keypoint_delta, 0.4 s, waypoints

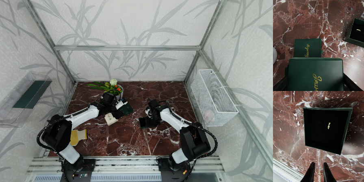R 87 833 350, -34 94 -2, 92 34 19, 17. L -114 799 463, 52 77 36, 52 5 -85, 85. Camera 905, 0 77 63, 100 0 0

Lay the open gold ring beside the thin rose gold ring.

R446497563574526510587501511 L500500500498499504503500496
